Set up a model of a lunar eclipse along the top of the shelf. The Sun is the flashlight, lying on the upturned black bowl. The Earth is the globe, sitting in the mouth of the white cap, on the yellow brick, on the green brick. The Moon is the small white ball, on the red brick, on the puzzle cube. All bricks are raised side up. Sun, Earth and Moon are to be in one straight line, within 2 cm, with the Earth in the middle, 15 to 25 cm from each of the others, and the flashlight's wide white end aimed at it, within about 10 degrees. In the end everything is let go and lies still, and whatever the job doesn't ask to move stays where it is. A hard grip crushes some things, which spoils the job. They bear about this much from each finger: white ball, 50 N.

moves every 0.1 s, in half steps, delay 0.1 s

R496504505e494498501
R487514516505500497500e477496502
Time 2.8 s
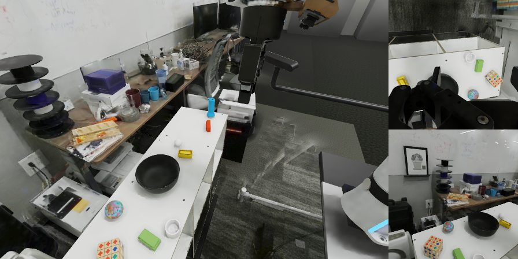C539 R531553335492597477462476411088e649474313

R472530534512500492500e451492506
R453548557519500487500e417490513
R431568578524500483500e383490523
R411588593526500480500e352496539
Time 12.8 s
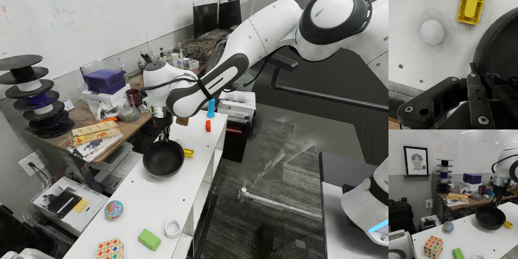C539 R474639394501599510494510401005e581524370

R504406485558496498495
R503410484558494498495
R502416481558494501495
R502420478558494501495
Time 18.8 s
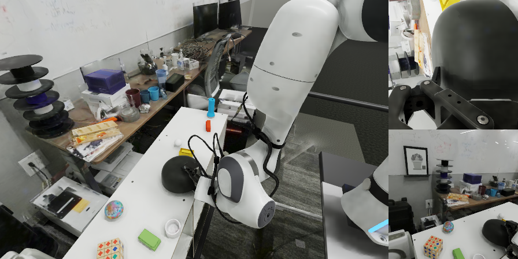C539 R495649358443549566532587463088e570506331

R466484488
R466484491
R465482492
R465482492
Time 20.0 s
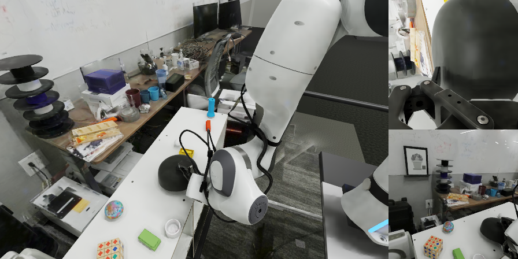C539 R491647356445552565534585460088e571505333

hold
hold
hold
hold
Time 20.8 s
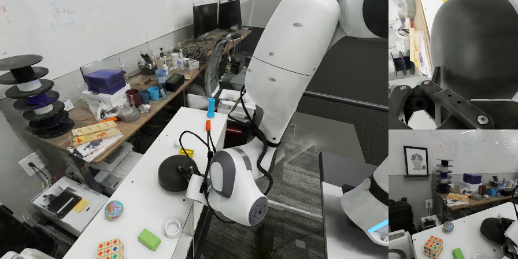C539 R491647356445552565534585460088e571505333

R527502473495500493500
R533498472492498491500
R536494472492498491500
R536470475487498487500
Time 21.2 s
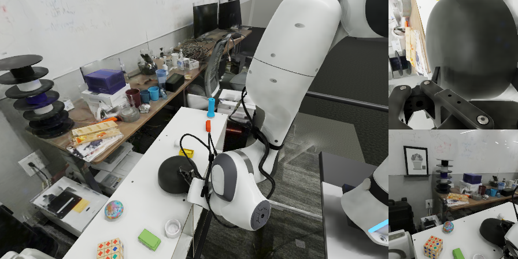C539 R493649352446555563536583458088e572504332

R535444477481500485500
R531418484475500480500
R529400490472498477500
R523394500469498475500
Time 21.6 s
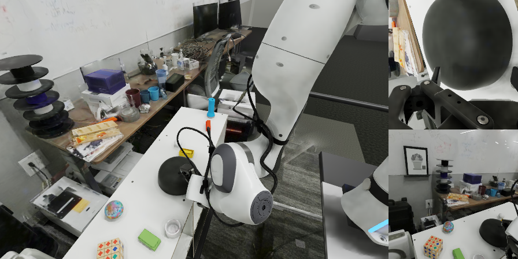C539 R494643348452566558543575449088e578499333

R521394506467498474500
R518412507472496477500
R517430504477496481500
R520460498484496487500
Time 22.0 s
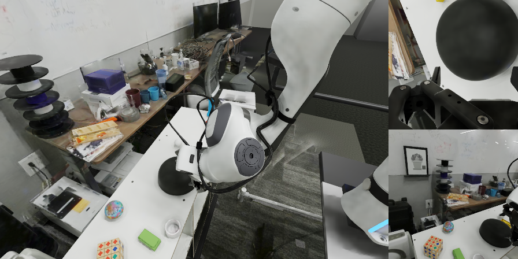C539 R494631350460578548550563440088e587490335

R522480492491496492500
R522492489493498497500
R522496489494498498500
R519494490
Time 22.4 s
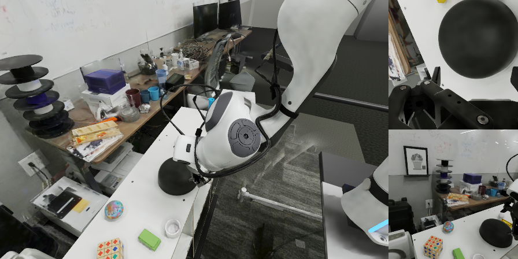C539 R494628351463581545553558438088e590488335

R518492491
R517490495
R511490499
R507492501
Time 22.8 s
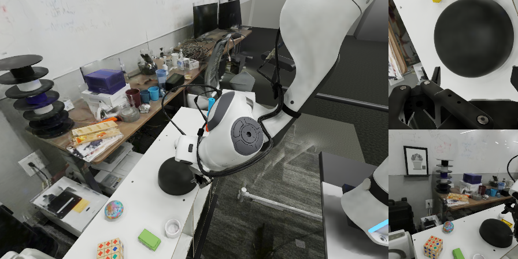C539 R496628350463582543554557438088e591488335

R504496501
hold
hold
R497504500
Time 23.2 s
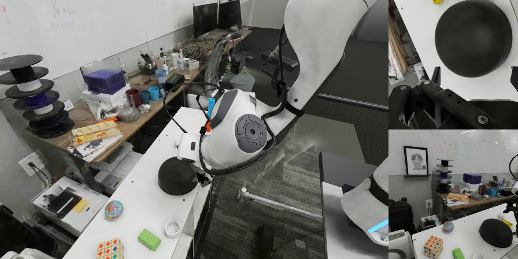C539 R497627350463582543554557438088e592487334

R496502502
R496502502
R496502502
R496502502
R496502502
R496502502
R496502499
R496502499
R496502499
R494502498e494504501
R490504497499506502500e492506501
R484506495496512502500e486508499
R476510491493520502500e478514498
R467514486490526502500e471518494
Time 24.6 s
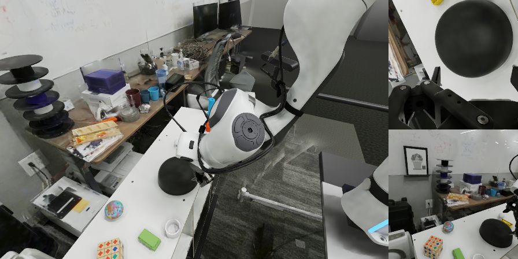C539 R496627350464583543551556435088e591487334

R461516484487532503500e464522491
R457520483486538501500e459528487
R455524479484542500500e453532485
R453530475484546500500e448536481
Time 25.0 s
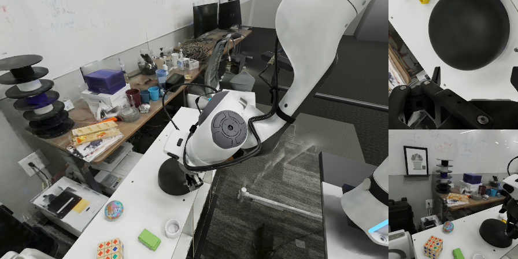C539 R491628347470586540538550422088e588489333

R454534468483550499500e446538477
R455538461481552498500e445542473
R457540452480554496500e444544470
R457542445478554495500e445546466
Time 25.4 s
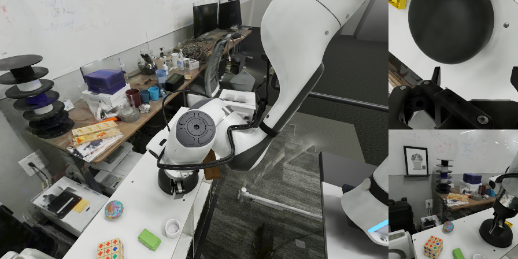C539 R484631341479591535516539409088e582494330

R460544439477554494500e446548461
R460544432477554494500e448548460
R465542425475550493500e452550458
R468542419476548491500e456548456
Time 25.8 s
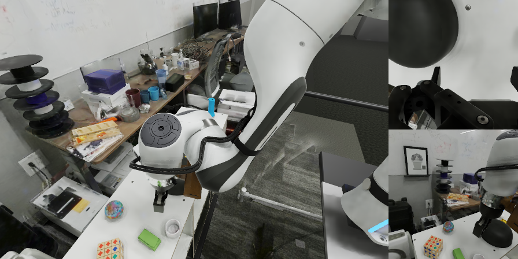C539 R478636331489596525489523403088e575499325

R470540419476546491500e458548456
R473538416479542491500e461546456
R476534419479538491500e466544457
R481530422482534490500e472542459
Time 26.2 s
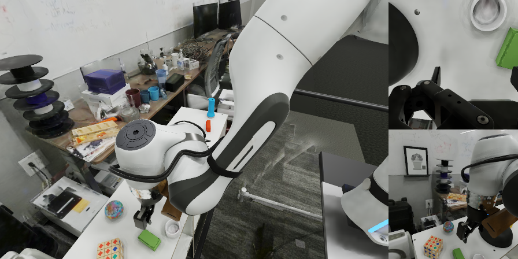C539 R472641317495599510465507407088e570505319

R484528431485528490500e476536463
R490524440488524490500e480532468
R495520452489518491500e483526473
R501516467494514492500e488520480
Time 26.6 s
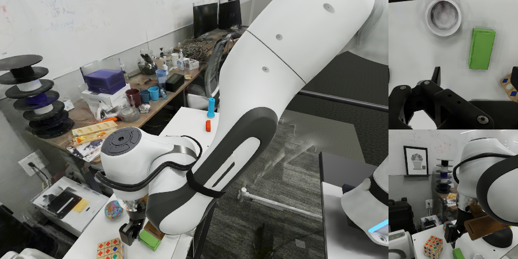C539 R468643307496600501454499411088e567509315

R505514481498508490500e491514485
R510510490500504490500
R511510493502502491500
R513508493502502491500
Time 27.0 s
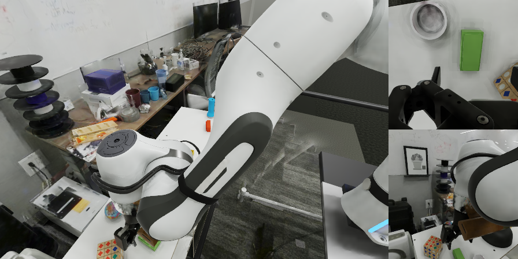C539 R467643305497600499451498413088e566511314

R515510494502502491500
R511508493502502494500
R507506495
R504502498
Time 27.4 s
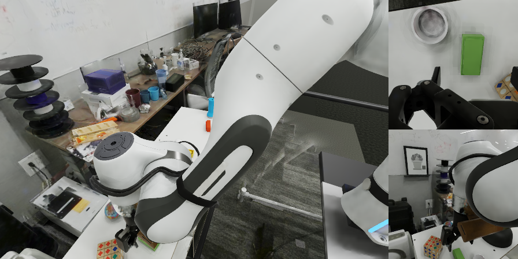C539 R469645305500600500451500413088e566511313

hold
hold
hold
hold
